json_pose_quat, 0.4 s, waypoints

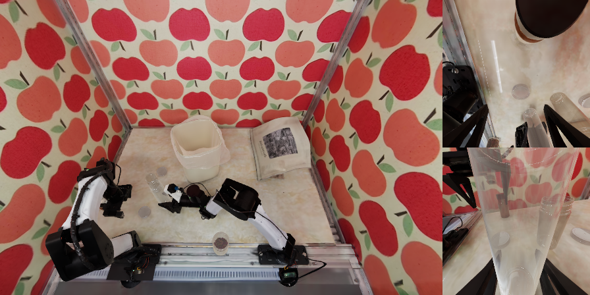R 215 225 57, 11 99 -12, 99 -12 -9, 53. L 160 368 109, -2 0 -100, 100 -1 -2, 86. Camera -146 -42 877, 64 0 -77, 1 -100 1
{"right": {"position": [0.215, 0.225, 0.057], "rotation": [0.465, -0.580, -0.475, -0.471], "gripper": 0.053}, "left": {"position": [0.160, 0.368, 0.109], "rotation": [0.006, -0.710, -0.704, 0.008], "gripper": 0.086}}

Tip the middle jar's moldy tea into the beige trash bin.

{"right": {"position": [0.211, 0.226, 0.047], "rotation": [0.463, -0.542, -0.496, -0.496], "gripper": 0.050}, "left": {"position": [0.161, 0.367, 0.111], "rotation": [-0.001, -0.707, -0.707, 0.003]}}
